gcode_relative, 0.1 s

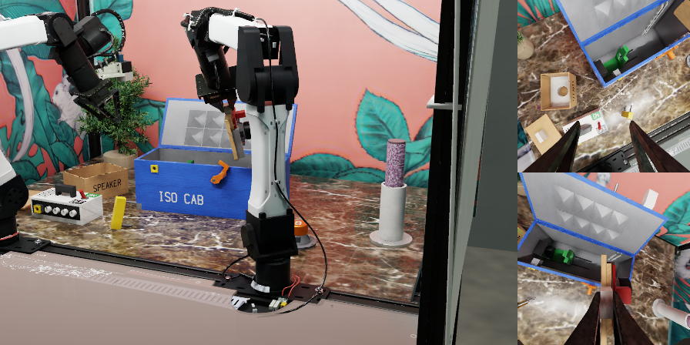R 326 -79 272, 66 6 -75, 34 -91 23, 15. L 254 192 243, 44 -23 -87, -44 -90 1, 67. Camera -973 -642 518, 90 34 -27, 35 -94 0

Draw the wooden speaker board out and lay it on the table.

T1 G91 G1 X-20.3 Y17.7 Z3.5 A-5.1 B-5.3 C5.3 S0.0
T2 G91 G1 X0.0 Y0.0 Z0.0 A0.0 B0.0 C0.0 S68.3
